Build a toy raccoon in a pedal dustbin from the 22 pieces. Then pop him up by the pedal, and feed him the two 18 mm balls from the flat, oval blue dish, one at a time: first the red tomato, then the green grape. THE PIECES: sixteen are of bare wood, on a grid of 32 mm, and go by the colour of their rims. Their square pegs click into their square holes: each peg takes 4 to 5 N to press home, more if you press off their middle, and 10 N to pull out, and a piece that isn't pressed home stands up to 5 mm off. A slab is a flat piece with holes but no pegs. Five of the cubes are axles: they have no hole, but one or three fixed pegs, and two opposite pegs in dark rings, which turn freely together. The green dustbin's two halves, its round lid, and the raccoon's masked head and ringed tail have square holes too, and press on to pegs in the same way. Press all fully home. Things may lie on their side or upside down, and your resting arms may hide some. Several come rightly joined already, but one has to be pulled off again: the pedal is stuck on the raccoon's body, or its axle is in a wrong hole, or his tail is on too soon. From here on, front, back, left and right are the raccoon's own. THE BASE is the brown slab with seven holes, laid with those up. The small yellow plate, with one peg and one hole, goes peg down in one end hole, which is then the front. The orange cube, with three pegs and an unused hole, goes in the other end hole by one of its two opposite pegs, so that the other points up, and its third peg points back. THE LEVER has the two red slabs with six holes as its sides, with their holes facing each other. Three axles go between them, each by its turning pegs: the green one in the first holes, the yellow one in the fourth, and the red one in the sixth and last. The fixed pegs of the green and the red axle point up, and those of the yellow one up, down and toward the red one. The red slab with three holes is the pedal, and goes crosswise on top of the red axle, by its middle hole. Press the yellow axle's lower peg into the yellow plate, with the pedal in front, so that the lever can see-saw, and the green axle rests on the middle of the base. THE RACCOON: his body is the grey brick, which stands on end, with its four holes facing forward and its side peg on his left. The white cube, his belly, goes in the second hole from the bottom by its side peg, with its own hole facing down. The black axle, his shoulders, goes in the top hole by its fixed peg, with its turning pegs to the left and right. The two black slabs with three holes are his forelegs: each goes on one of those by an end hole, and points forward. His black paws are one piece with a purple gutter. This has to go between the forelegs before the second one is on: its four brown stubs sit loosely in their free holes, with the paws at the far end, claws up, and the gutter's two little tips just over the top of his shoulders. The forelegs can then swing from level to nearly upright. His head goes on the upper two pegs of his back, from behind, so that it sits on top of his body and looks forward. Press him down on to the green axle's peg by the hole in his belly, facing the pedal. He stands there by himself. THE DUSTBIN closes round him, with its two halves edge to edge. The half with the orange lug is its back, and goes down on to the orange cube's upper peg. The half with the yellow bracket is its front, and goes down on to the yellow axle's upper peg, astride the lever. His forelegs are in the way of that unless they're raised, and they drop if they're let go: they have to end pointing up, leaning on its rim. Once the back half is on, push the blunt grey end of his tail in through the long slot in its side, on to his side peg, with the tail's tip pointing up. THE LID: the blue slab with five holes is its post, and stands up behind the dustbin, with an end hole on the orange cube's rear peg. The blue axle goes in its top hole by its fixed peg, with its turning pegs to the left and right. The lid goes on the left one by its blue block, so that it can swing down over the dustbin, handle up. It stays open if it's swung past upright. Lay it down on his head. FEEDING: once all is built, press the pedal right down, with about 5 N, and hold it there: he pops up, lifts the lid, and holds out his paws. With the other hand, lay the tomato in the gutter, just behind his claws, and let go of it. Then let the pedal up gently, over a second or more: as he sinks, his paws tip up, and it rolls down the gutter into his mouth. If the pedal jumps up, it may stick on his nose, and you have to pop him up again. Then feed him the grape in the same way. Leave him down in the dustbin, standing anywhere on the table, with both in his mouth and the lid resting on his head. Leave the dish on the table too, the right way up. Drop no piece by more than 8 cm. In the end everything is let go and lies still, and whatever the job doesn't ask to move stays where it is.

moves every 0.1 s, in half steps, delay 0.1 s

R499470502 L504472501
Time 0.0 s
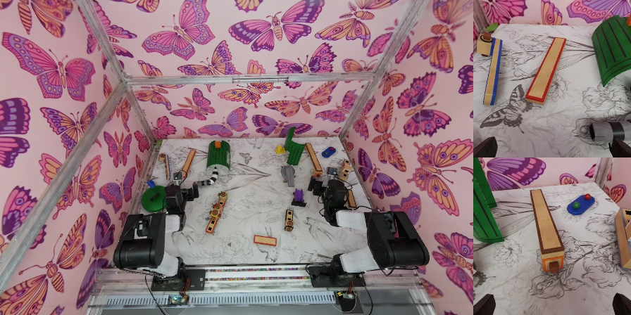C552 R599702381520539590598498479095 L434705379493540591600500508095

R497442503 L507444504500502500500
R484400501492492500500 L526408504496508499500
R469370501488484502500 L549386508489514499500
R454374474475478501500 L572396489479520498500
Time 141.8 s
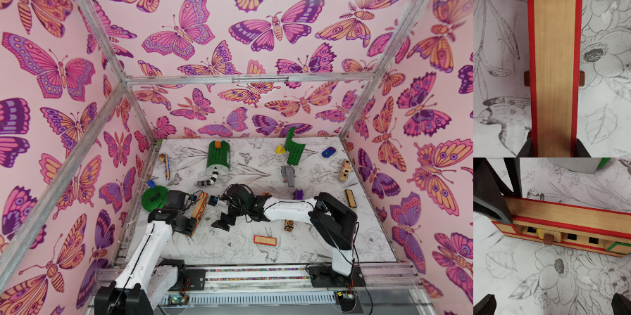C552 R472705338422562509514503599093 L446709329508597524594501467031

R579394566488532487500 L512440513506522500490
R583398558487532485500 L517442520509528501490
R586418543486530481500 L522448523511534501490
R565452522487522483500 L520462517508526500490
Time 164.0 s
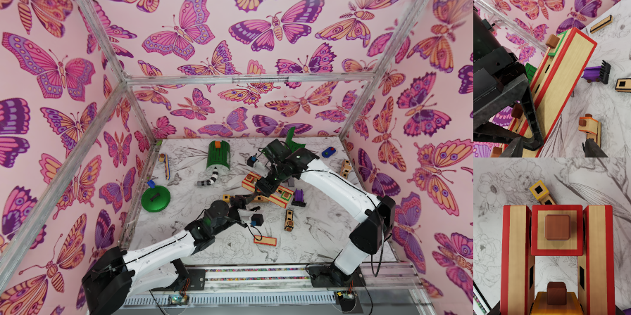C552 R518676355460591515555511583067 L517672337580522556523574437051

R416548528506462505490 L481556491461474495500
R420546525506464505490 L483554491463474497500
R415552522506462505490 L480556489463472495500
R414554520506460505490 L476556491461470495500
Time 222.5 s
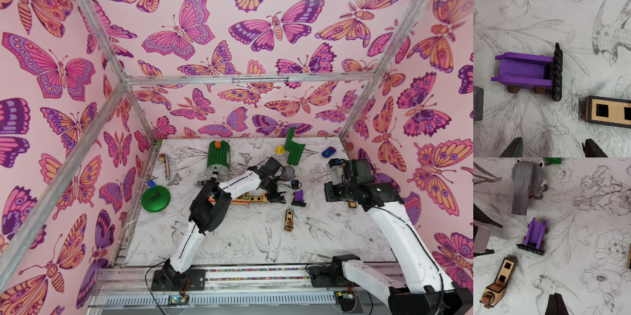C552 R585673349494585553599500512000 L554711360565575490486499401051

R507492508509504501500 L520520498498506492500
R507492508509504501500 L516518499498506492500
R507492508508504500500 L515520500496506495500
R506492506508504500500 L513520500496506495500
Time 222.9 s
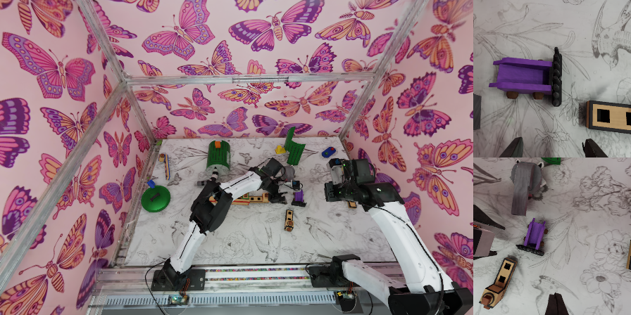C552 R585673350494584553599500511000 L555711360566574490485500401051

R504494505506502500500 L512520498496506495500
R503496503 L512520498496506495500
L512520498496506495500
L512520498496504495500
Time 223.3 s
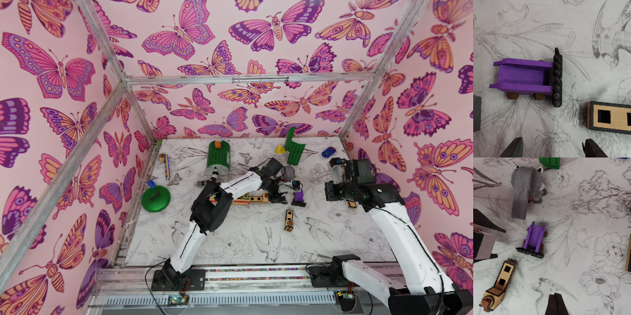C552 R585672350494583555599500511000 L555711360566574490484501401051

L512520498496504495500
L512520498496504495500
L510520499496504495500
L510520499496504495500
L508518498497504497500
L508516498497504497500
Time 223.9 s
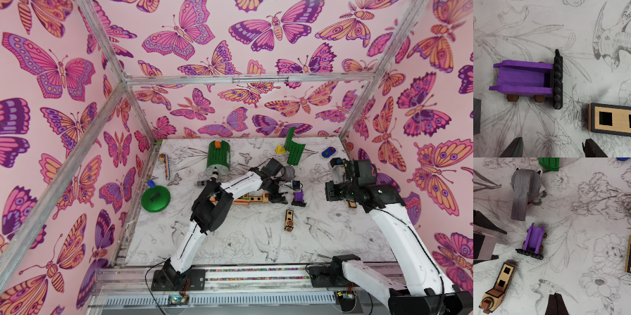C552 R585672350494583556599500510000 L556712360567574490484501401051

L508516498497504497500
L508516498
L506516498
L506516498
L504514499
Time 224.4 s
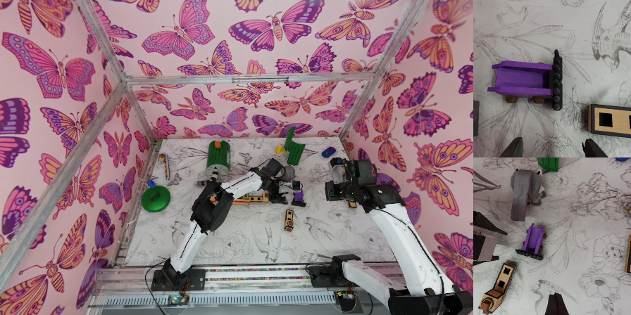C552 R585672350494583556599500510000 L556712360567573489484500401051

L504508499
L504508499
L504508499
L504508499
L504508499
L504508499
L504508499
L502508499
L502504499
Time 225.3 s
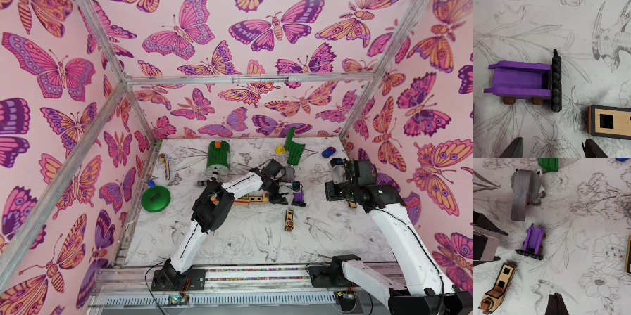C552 R585672350494583556599500510000 L556713359567573488483500401051

hold
hold
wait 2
L501500502500500500471
L501500502500500500471
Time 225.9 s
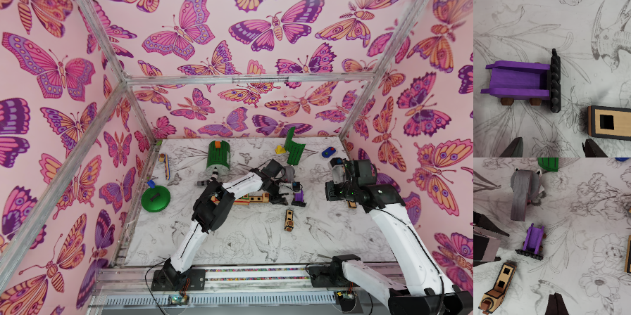C552 R585672350494583556599500510000 L556714359568573487482499402045

L501500502500500500484
hold
hold
hold
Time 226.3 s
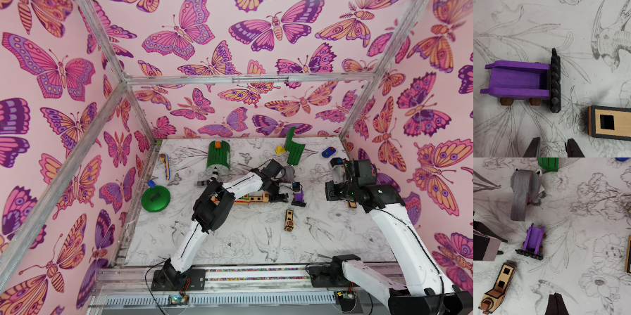C552 R585672350494583556599500510000 L556714359568573487482499402023

L513506496499500496500
L524512490498500494500
L528516487498500494500
L528518487
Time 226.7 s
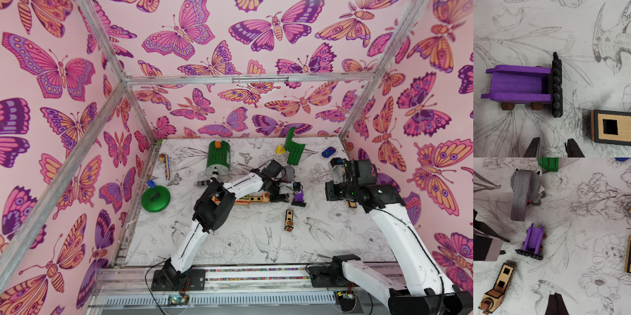C552 R585672350494583556599500510000 L558715359569572487481500402023

L524516490
L520516496
L516514499
L513506502
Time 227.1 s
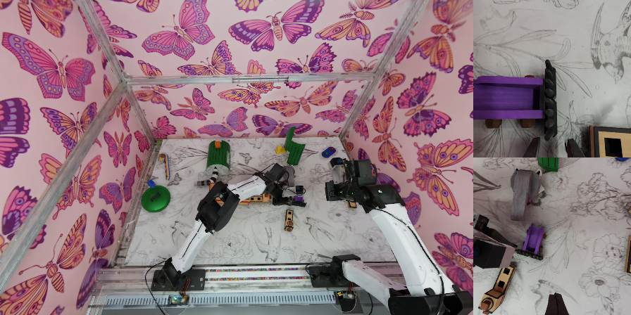C552 R585672350494583556599500510000 L561718357569571486480500402023

L513504502
L515506502
L516508499
L512508498
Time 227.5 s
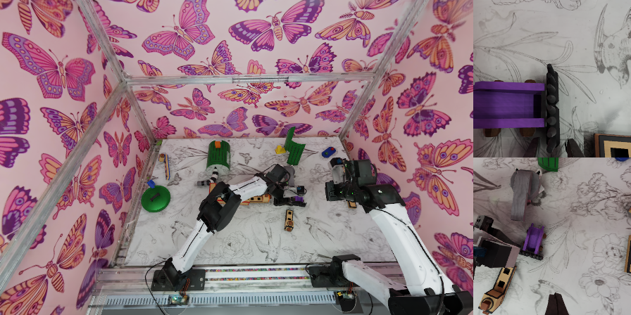C552 R585672350494583556599500510000 L563719357570570486480500402023

L508506500
L505502503
L504498505
L501500504
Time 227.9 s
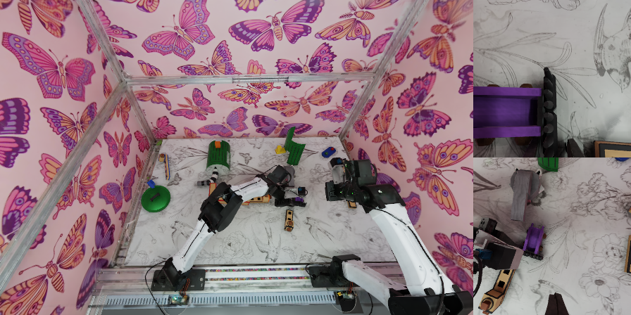C552 R585672350494583556599500510000 L564720357570570486480500402023

hold
hold
hold
hold
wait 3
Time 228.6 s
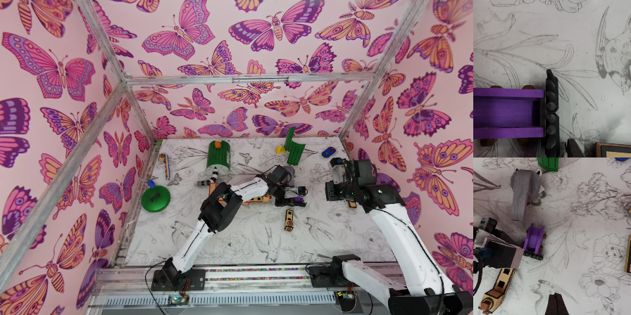C552 R585672350494583556599500510000 L565720357570570486481500402023

hold
hold
hold
hold
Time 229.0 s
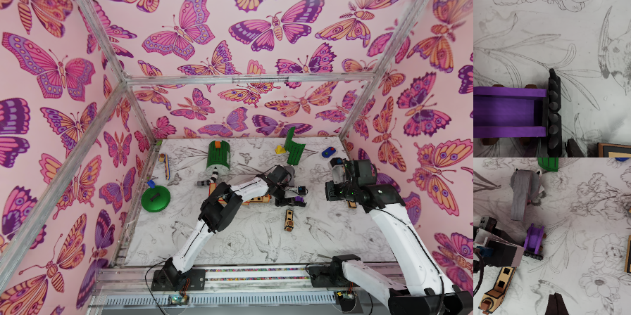C552 R585672350494583556599500510000 L565720358570570487482500402023

L499502498500500500477
L499502498500500500477
L499502498498500501491
L499500498498500501491
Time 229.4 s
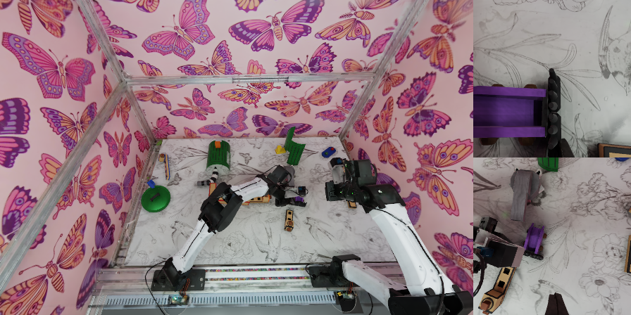C552 R585672350494583556599500510000 L565720358570570487482500402010

L498500499498500501491
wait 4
R489502504504490499540 L494478502
R475504508506478498540 L491456505
R462502514510464497540 L478432505496498501491
R452496521516454497520 L468410504494498502491
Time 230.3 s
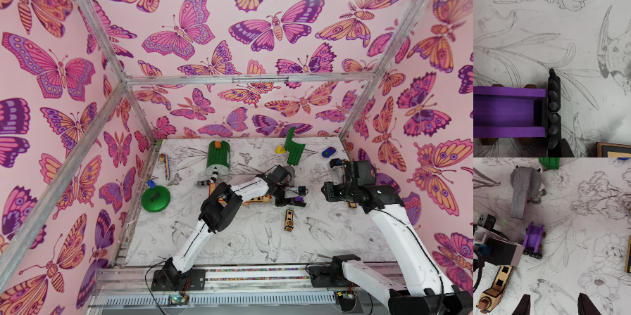C552 R585673350494583556599499511039 L564720357570571487482499402010

R442492524520446498512 L448396501492498500491
R436492524522444497500 L433386506491498497491
R448488520521454500500 L444400507494498494491
R451484517521456500500 L436418495490500495491
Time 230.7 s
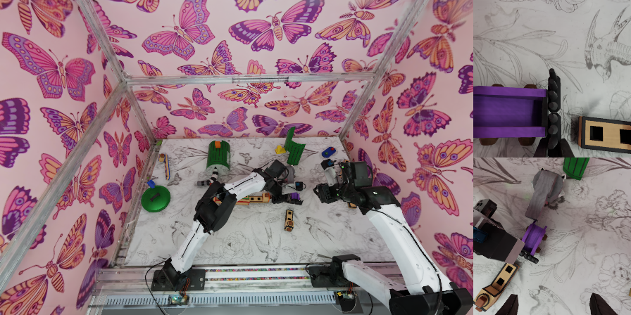C552 R580675352485581557595496530058 L559713357567573484485493401010

R452484515521458500500 L427436480485502498491
R452486515521458500500 L420444472483502499491
R449486511521456500500 L417434473482500497491
R447484512523456499500 L416426471484500495491
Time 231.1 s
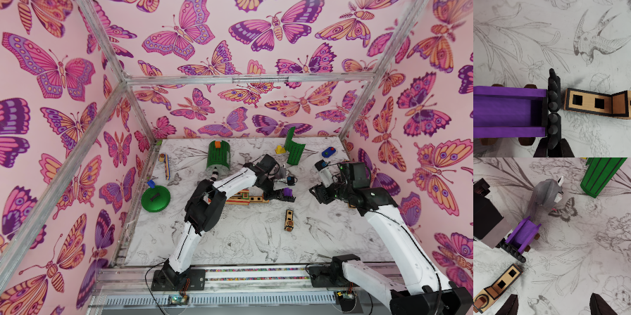C552 R575675354475577559587492548058 L547705356566573481488485402010

R447484510523456499500 L420424470483502493491
R449484509523456499500 L419426462483500493491
R450482507525456499500 L418432456481500491491
R450482507525458499500 L418436452481500491491
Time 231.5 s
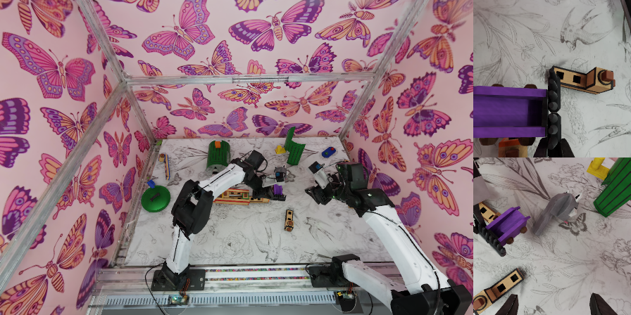C552 R571674354467573559579487560058 L536698355567571478491478403010

R447482504525458499500 L422434451481500491491
R449482503527458500500 L424434448480498489491
R451482503527458500500 L426436443480498489491
R450480501527458500500 L427438439478496488491
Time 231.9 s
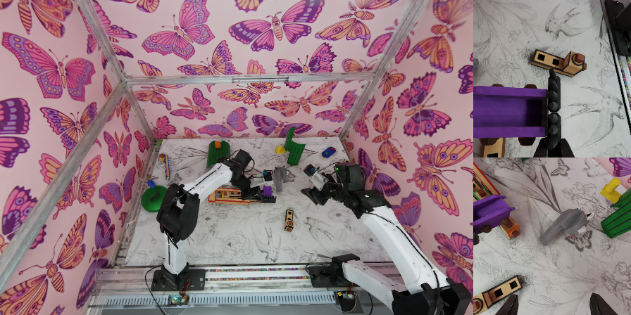C552 R565674355458568559566479572058 L523691348568568474495468405010

R450478501527456500500 L428438436478496488491
R449478499527458500500 L430440436478496488491
R446480495531454499500 L436432436488500483491
R441480493533450498500 L443424436499502477491
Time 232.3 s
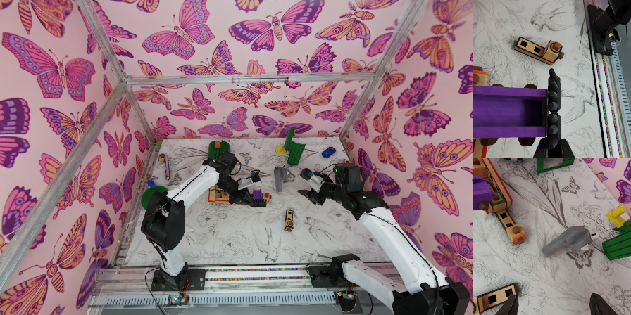C552 R561673355449563558553470579058 L512685341571564471499459409010

R441478491537446499500 L465424448513508475491
R440474489542446500500 L486430462523514474491
R442474486542446500500 L502442479528516477491
R440472483544446499500 L504454486530514481491
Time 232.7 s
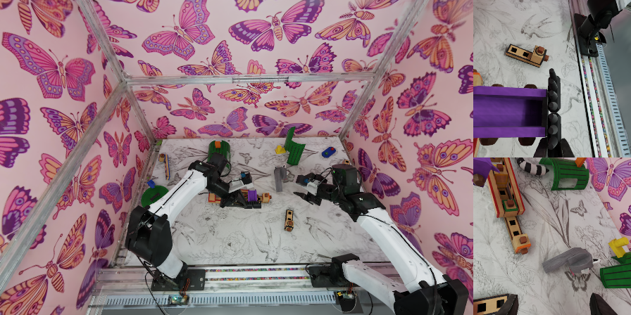C552 R555673354439557555535458583058 L506677336576560474494466406010

R442468480546446501500 L506458492528512483491
R443470478546446501500 L506458492528512483491
R446472475546446501500 L506462492526512484491
R448472474549448502500 L506464494525512486491
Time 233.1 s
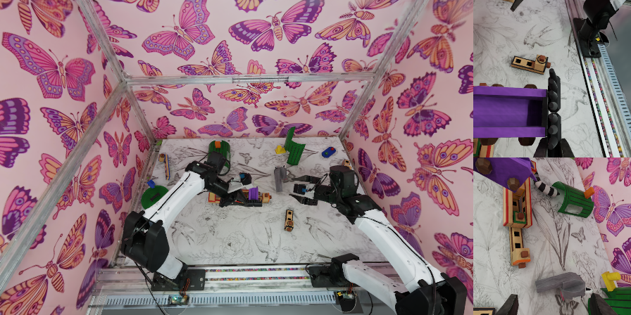C552 R549671352428549550516442580058 L507673336578559477489478403010

R449472470549448502500 L504466493521510487491
R450474467549450502500 L504468493519510488491
R452470465549450504500 L504470493515508489491
R455470463551450503500 L502472493514506490491
